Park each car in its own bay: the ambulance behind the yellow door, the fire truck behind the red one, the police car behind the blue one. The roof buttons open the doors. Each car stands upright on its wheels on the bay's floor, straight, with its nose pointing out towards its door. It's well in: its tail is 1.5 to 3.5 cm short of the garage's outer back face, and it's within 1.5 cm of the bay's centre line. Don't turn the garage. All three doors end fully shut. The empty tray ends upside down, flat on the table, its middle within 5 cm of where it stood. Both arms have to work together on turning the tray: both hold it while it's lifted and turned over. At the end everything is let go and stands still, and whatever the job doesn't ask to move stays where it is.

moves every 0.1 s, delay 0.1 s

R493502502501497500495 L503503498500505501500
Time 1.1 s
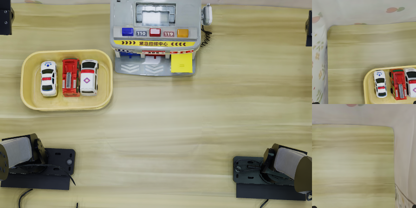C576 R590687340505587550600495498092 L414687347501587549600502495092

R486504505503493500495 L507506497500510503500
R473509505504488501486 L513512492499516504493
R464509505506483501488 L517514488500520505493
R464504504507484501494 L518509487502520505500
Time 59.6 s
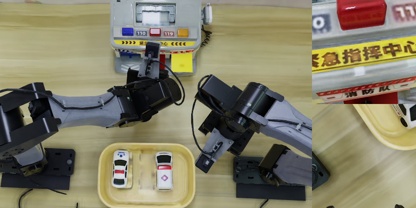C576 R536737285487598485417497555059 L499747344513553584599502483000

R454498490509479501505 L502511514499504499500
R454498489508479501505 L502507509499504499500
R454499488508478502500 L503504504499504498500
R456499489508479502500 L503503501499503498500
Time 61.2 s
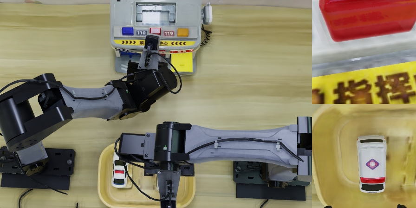C576 R507738271501600491400501501063 L499750349516554583598500481000

R491499500503496502500
R494499501503497502500
R494499502503497502500
R494499502502497502500
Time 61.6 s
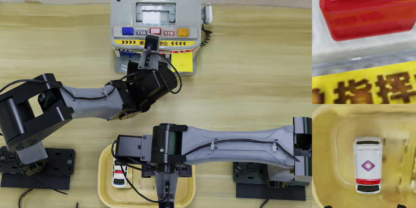C576 R506738270501600492400501499063 L499751349516554583598501481000

R494499502502497502500
R493499502502498502500
R494499501
R496500501
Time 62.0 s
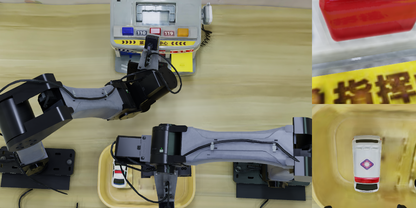C576 R506738271501600493400500497063 L499751349516554583598501481000

R497500501
R498500501
hold
hold
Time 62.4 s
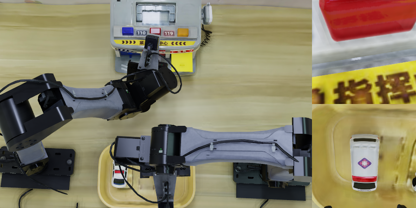C576 R505738271500600494400500496063 L499751349516554583598501481000

hold
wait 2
R497507499500501501500 L496501490498500503500
R493514498500501503500 L493502481497501506500
R495526498 L490493471493505506500
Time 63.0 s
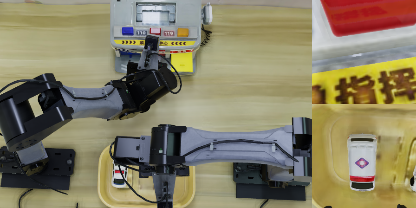C576 R504738271498600494400498496063 L498752348515555582598503481000

R501537498 L489480464490509504500
R505533498 L492473472491507500500
R504533498500500498500 L492468481489511500500
R503535498 L488471485486516503500
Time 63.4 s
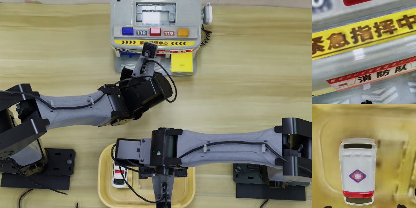C576 R503746271497600494400497496063 L495747340518562576596507472000

R506534498500500498500 L487464489484521504500
R508529498500501497500 L487455495484523504500
R504517498 L493456502485525504500
R504510498 L496460506485527504500
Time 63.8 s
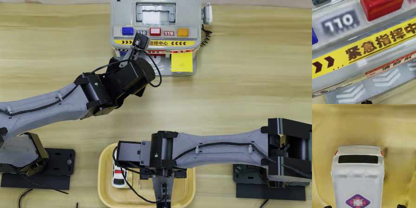C576 R504755271498600494400498496063 L489738339525574563590506457000

R506508498 L496468510486527505500
R508508498 L497471512487527505500
R509508498500500497500 L500475514488527505500
R509508498500500497500 L500480514488526506500
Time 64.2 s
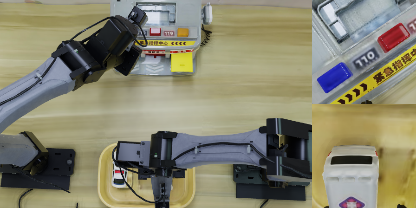C576 R503755271497600494400497496063 L485728346531582548580504440000

R508506499 L502486506491521504500
R505503500 L502487505493517502500
R502501500 L503489506495513501500
L503488513496510499500
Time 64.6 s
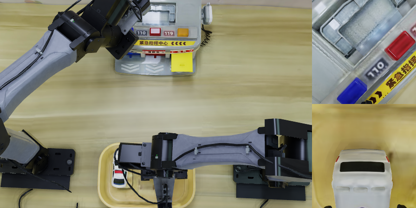C576 R505757270499600494400499496063 L484726351532588534569503427000

L503487513498508499500
L504492507499506498500
L505495503500504497500
L506499501500503496500
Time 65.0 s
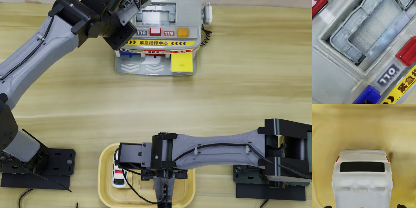C576 R505757270499600494400499496063 L483725354532590530565502424000

L506500502500502496500
L505503501500502497500
L504505500500502497500
L504504500500501497500
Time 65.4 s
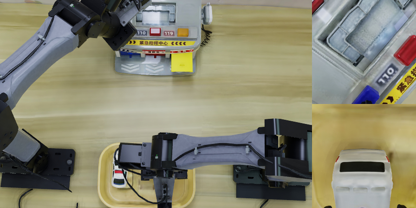C576 R505757270499600494400499496063 L483726354533590529564502423000

L504503500499501497500
L503503500
L503503500
L503503500
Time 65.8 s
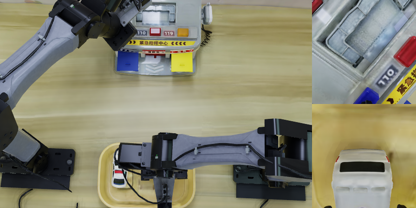C576 R505757270499600494400499496063 L484726354533590530563502423000

L503503500
L502503499
L502503499
L501503499
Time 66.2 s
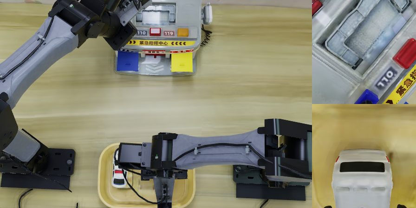C576 R505757270499600494400499496063 L484726354535589529563501423000

L500503499
L500503498
L500503498
L499503498
L499503498
R501500500500500500460 L499503498
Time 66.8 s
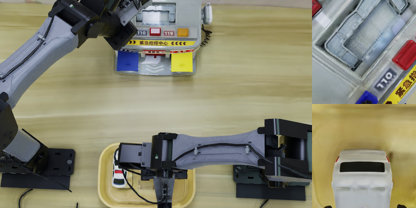C576 R505757270499600494400499496063 L485726354536589529563500422000

R501500500500500500460 L499503498
R501500500500500500460 L499503498
R500500500500500500460 L499503498
R500500500500500500460 L499503498
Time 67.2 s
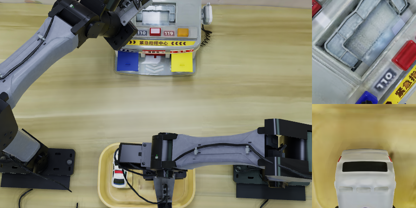C576 R505757270499600494400499496043 L485726354536589529563500422000

R500500500500500500460 L499503498
R508491499500500496490 L497495495498500502500
R515481499500501493490 L495488492496500503500
R514466498500501493490 L486486484496506503500
R507452498500501497490 L480483478498512503500
R499442498 L474479475500516502500
